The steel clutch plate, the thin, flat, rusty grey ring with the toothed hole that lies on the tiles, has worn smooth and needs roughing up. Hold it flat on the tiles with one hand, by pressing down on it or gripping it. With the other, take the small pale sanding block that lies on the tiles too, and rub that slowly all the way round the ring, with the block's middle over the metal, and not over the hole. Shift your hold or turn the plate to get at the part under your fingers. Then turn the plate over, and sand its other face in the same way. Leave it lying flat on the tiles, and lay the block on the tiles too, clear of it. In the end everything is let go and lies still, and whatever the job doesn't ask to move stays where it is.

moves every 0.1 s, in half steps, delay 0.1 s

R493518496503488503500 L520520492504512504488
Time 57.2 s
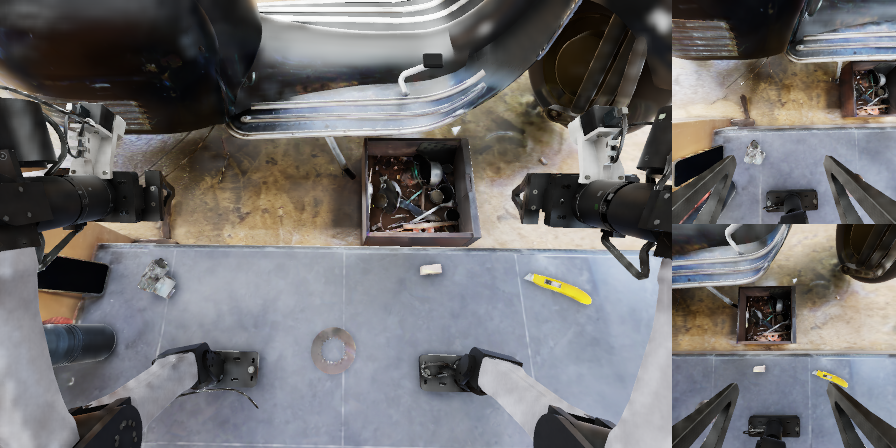C573 R577619298499588548600501499092 L422619300503589546600499496092

R486536491504476504500 L542540483507524507488
R483536491507474504500 L542538480510526507494
R476524493516466504491 L550524482518532510489
R472516497523462506491 L550522485525534511489
R473514499521464507495 L547524485521532510493
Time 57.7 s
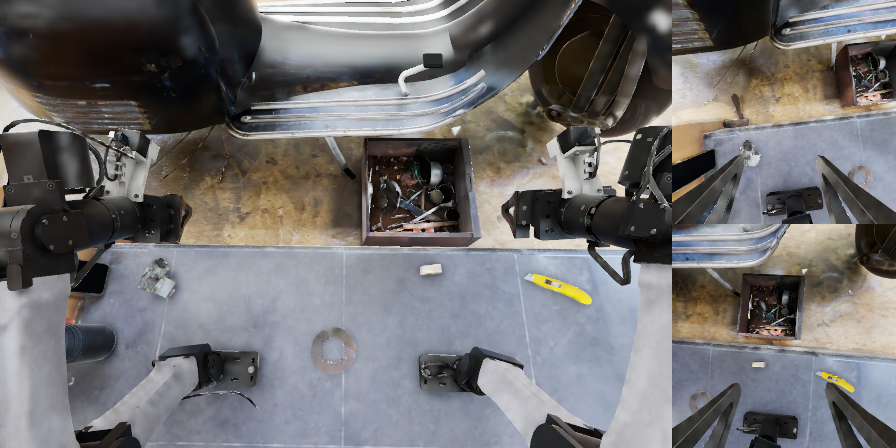C573 R575630294490589545599505513084 L431631293509589546598501479071

R472518500521462507500 L545524483521532510488
R470520501521458507500 L545526483523534511488
R470520499518462507500 L544528482520532511494
R469518497521460507491 L547526476523532511488
R469520497521458507491 L547526476523532511488
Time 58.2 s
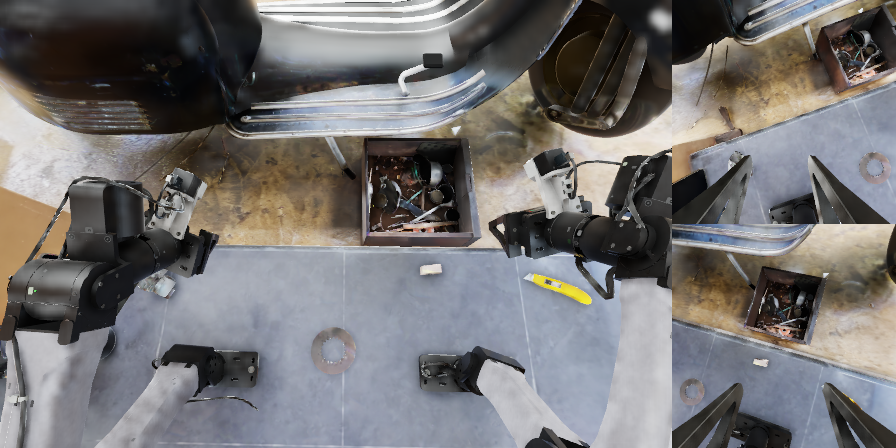C573 R572637293479587545595508530079 L440639287514586549592507461054

R470518496521462507500 L544526476521530510494
R469518497520460509500 L542528475521530510489
R467520496521460510500 L544530473521530510489
R469520494520462509500 L544530473520528509493
R467522493520460509492 L544528470521526507488
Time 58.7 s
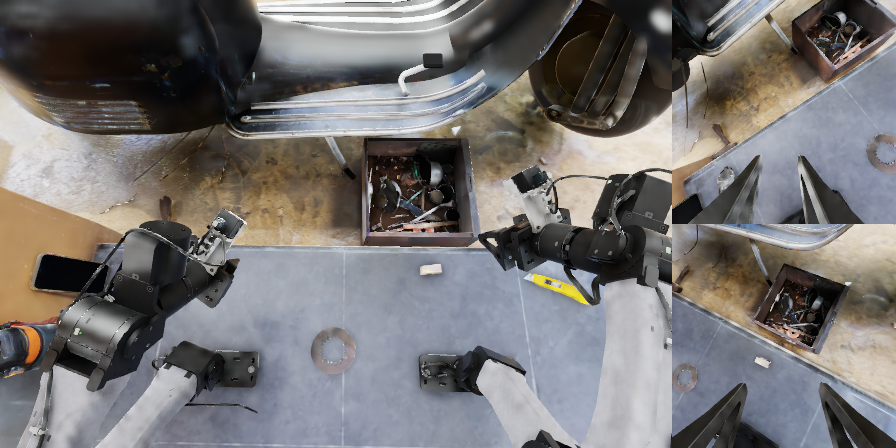C573 R569646291466584543587511548075 L451649278521584550579516440038

R467520493521460510492 L544530470521524507488
R467520493521462510495 L542528472520520506494
R467524493520460511495 L540530472518518504489
R466528491520460511495 L541530473520518503489
R469526494517462511500 L537528475518516501493
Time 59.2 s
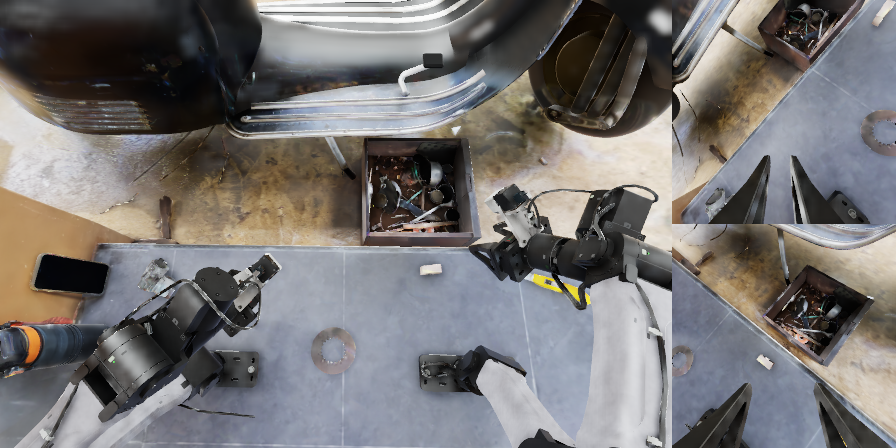C573 R565653289455580540575509566063 L461657268528581551561525425016

R469532491516462513495 L540528472518514501491
R469532491514462514500 L542526472518514499491
R469530491514464514500 L541526473518514499500
R467528490514464514500 L541528473517512497494
R467528490516464516500 L545528469517512497495
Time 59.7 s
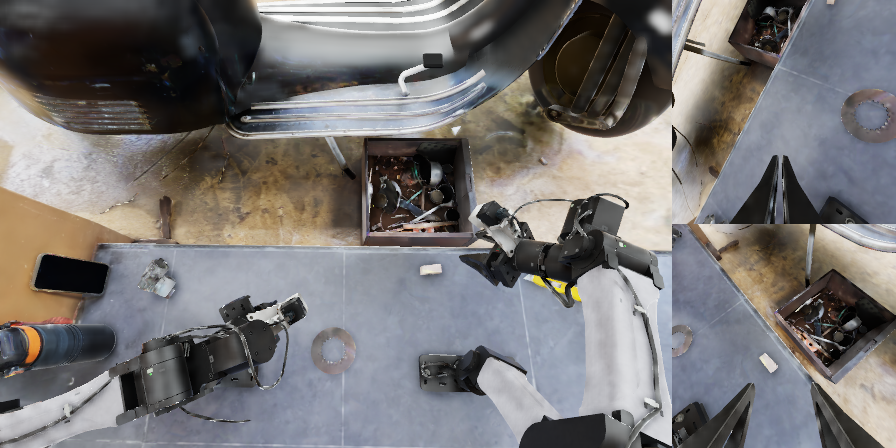C573 R561662287444576532558508581058 L470667257535580549541534415000

R467530487513464516500 L548532466517514497500
R467530487513464516500 L550532462517514497500
R467530487513466516500 L550532462517514497500
R466530486514466517500 L554530458516516496500
R465530484513466518500 L554530455514516494500
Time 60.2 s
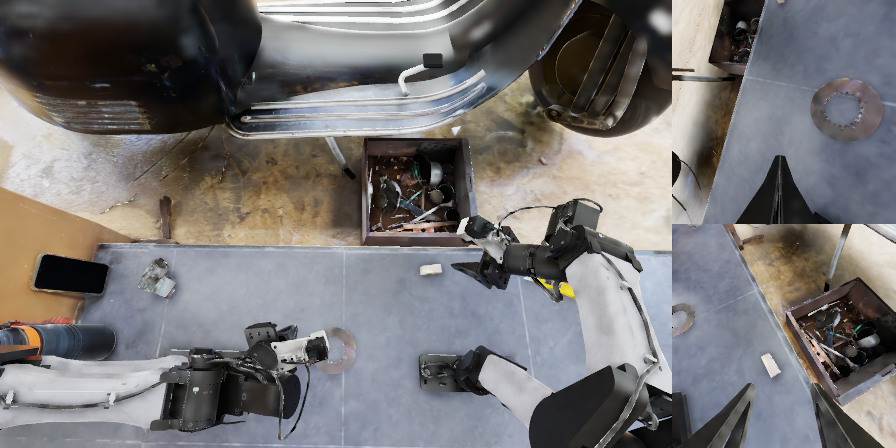C573 R559670286437574524542506590058 L478676247538579547523542412000

R465530484513466518500 L554528452513516493500
R465526484511466517500 L552526453511516492500
R469514486510474516500 L541514470510510490500
R469508486508478514500 L535510476510508490500
R470506484507480516500 L533506476509506489500
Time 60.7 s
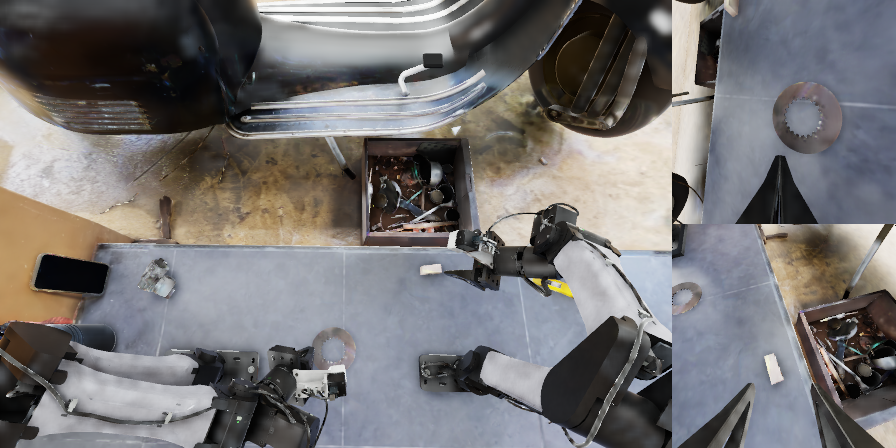C573 R557677284432571517526502596058 L485683238542578546510546412000

R470508484503482517500 L528510475508508492500
R470506484500484517500 L525506480507506493500
R472500486500488517500 L521500487507504493500
R473496484501490516500 L517500492507502493500
R473496484500490517500 L516498490506502494500
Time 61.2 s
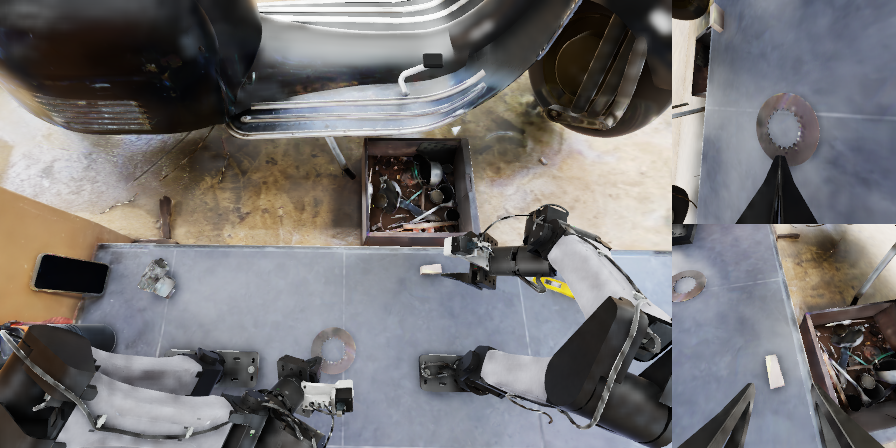C573 R556680284429570513517500598058 L489687233545577545503549413000

R473498484497492517500 L516496490506502494500
R473498484497492517500 L517496489506502494500
R473496484497492517500 L520494489506504494500
R473492484496494516500 L520492492506502492500
R475490483496496516500 L517488494506500492500
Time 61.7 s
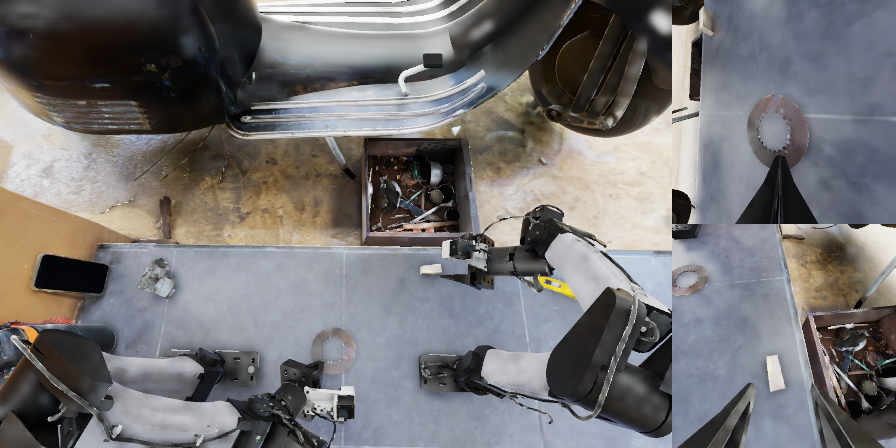C573 R555682283428569510513499599058 L490689231545578544501549413000

R476488484496498516500 L514486497506500492500
R477488486496498516500 L511484500504498493500
R477488486496498516500 L513484501504498493500
R477488486496498516500 L513484501504498493500
R480490486493498513500 L511486500504498493500
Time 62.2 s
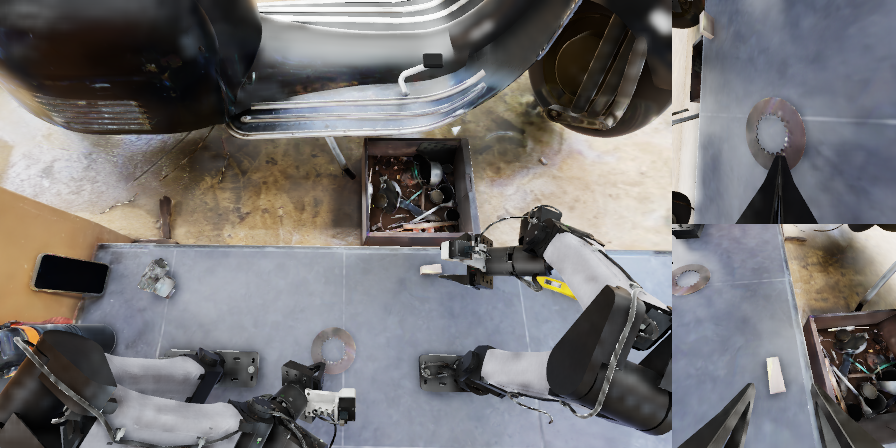C573 R554682283427567511512498599058 L491688231546576545501551414000

R483490486493500510500 L510488499
R490492487493500507500 L506494500
R494494489494500506500
R499496493
hold
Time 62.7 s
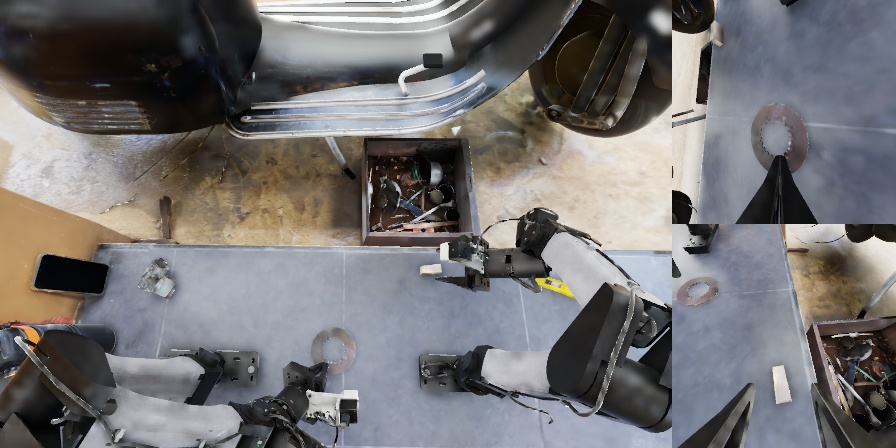C573 R552680282424564508512501599058 L492687231548575546503552414000

hold
hold
R503502503
R503502503
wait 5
R501516501
R500530500
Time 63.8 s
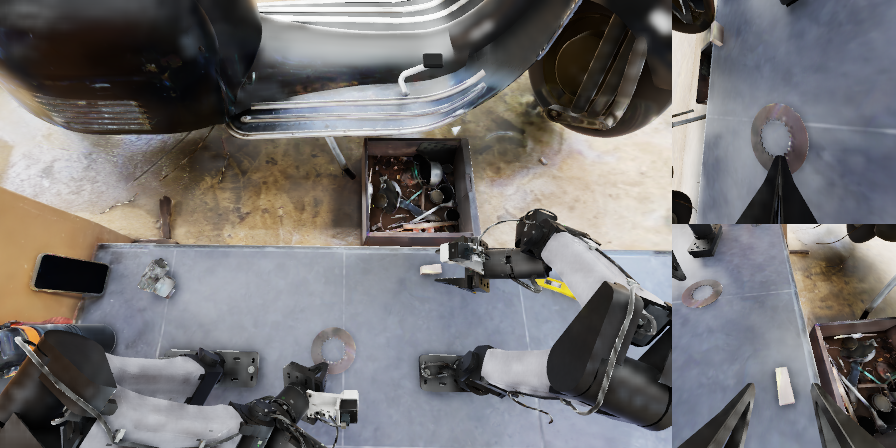C573 R551681281423564507511502599058 L492687231548575546503552414000

R500530500
R501534501
R504532504506502494500
R504532504504500496500
R503530506504500496493
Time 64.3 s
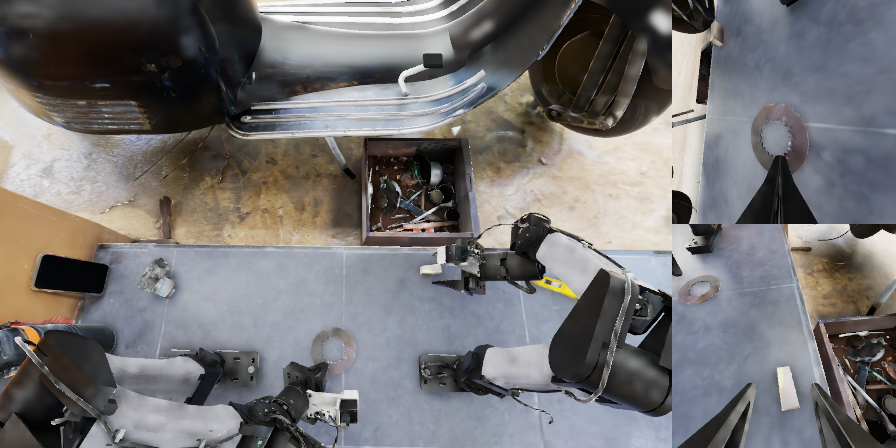C573 R551686280423563507512504599058 L492687231548575546503552414000

R504528507504500496493
R504528504504500496500
R504524504504502496500
R504522504504502496492
R504522504504500496492
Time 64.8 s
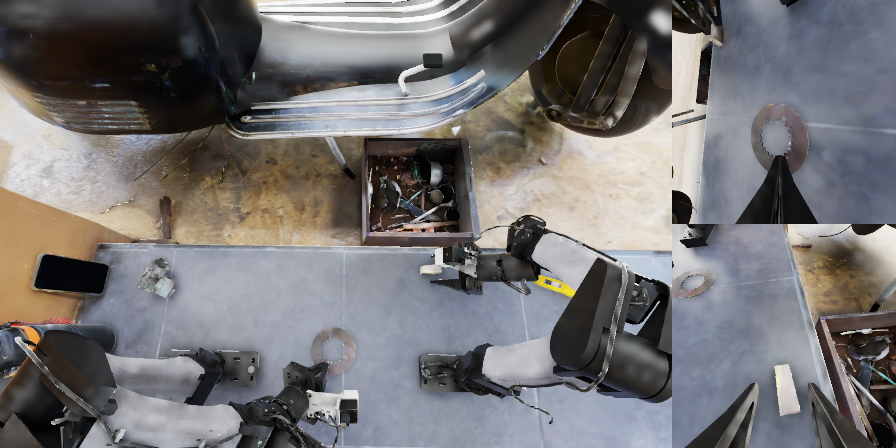C573 R551689281423563507512503599046 L492687231548575546503552414000

R503518503503500497486
R503514503503500497489
R503510503503500497494
R503508500
R503508500
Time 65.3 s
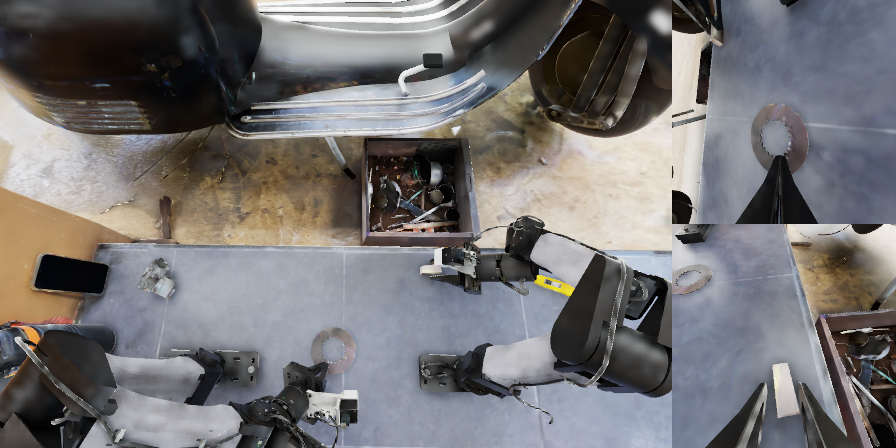C573 R551690281423563507512503599034 L492687231548575546503552414000

R503508500
R501506501
R501506501
R503504500
hold
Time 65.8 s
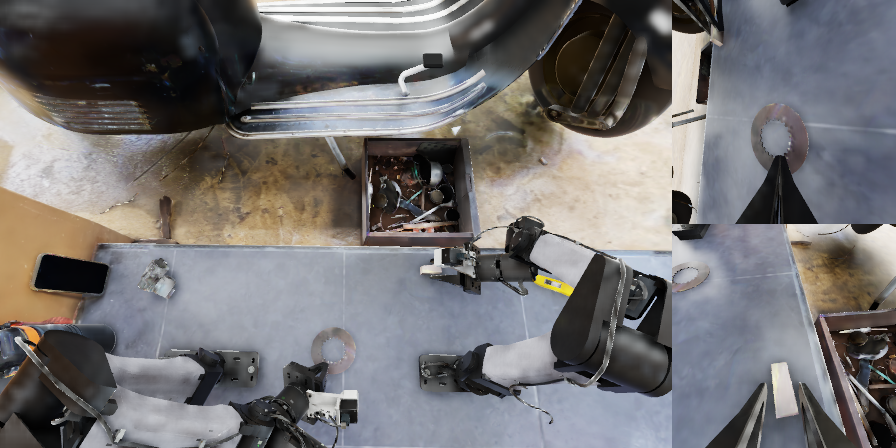C573 R551691281423564508512501599034 L492687231548575546503552414000

hold
R500502497499500499495
R500502497499500499495
R501500499499500499491
R500500500501500499491
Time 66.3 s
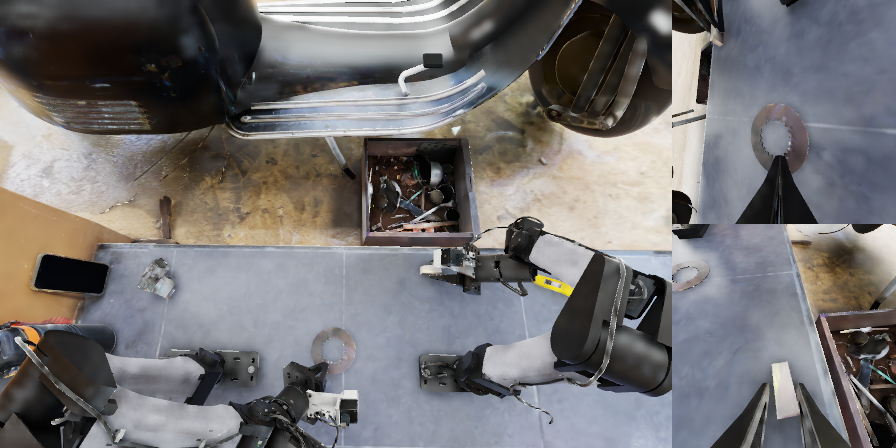C573 R551691281424564508512502599024 L492687231548575546503552414000

R500500500501500499491
R500498500500500500491
R501498501500500500491
R501498501500500500491
R501498501500500500495
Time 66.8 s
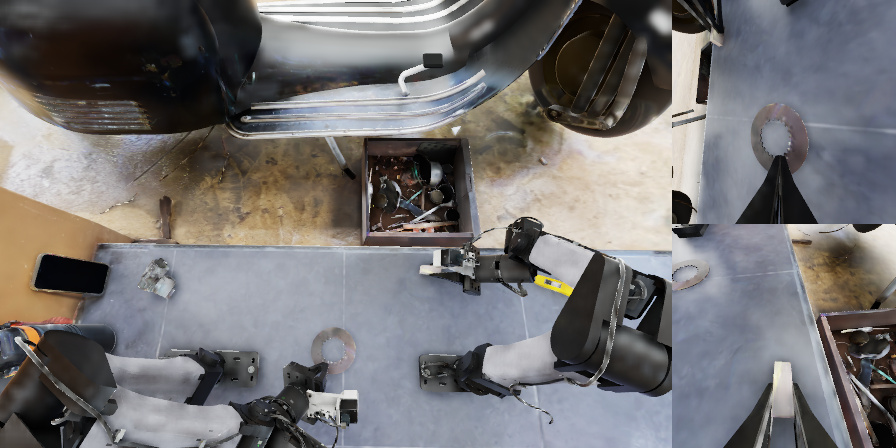C573 R551691281424564508511502599018 L492687231548575546503551414000

R501498501500500500495
R501498501500500500495
R501498501500500500506
hold
hold
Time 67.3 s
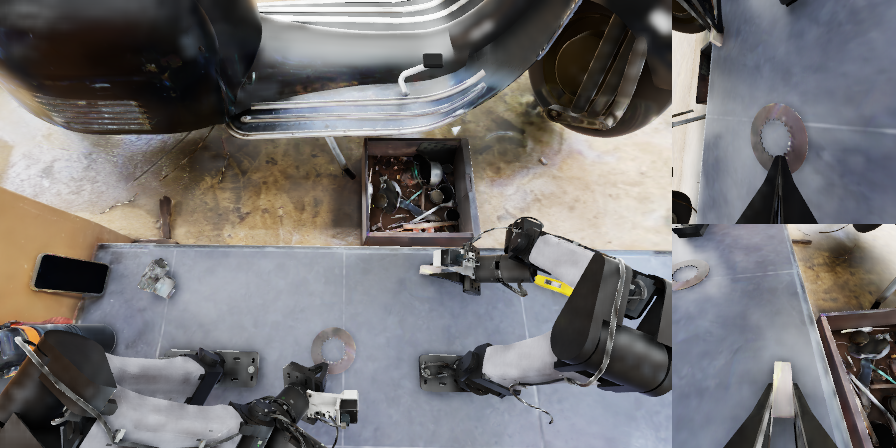C573 R551691281424564508511502599018 L492687231548575546503551414000

R499490501 L500500500
R499480501 L501498499
R496468499
R493456496
R486446491 L503496500
R480442486 L504496499
R462440470496498501500 L504496499
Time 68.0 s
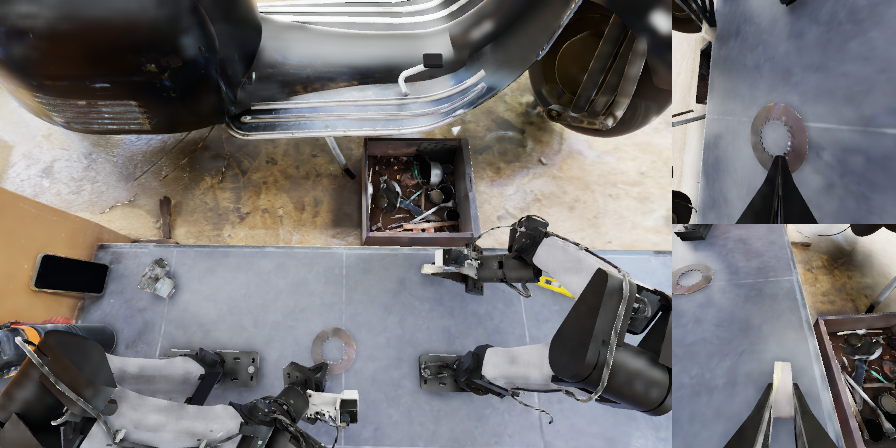C573 R550685280425565509511498599018 L492687231548575546503551414000

R445440456494494503500 L504498499
R435442446493492504500
R429454435489490506500
R427464432486492508500 L503496497
R427470432486492508500 L504496499
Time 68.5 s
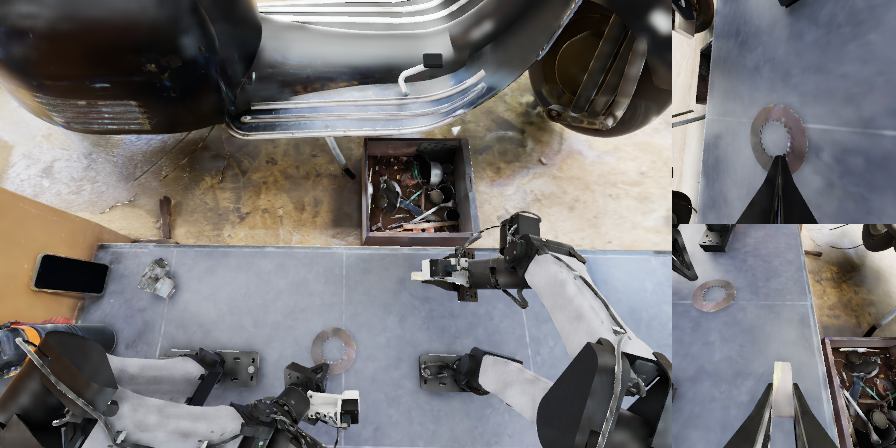C573 R540676273426567503500496600018 L492687231548575546503551414000

R425476433487492507500
R424480435489494508500
R425486439490494510500
R425492448493496510500 L500502500
R422496456496496510500
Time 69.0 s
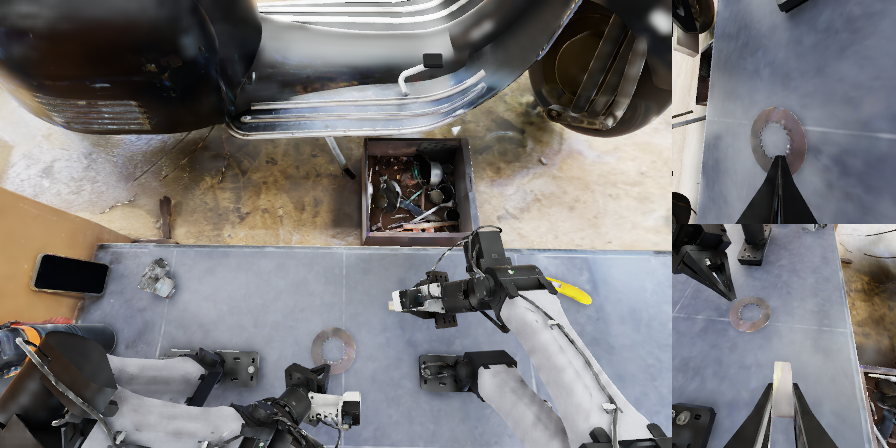C573 R525675256428568489486502599018 L493686230548575546503551414000

R422496462499496510500
R422504467500498511500
R429512477501500510500 L503500500
R436516484503504508500
R446506503506506508500
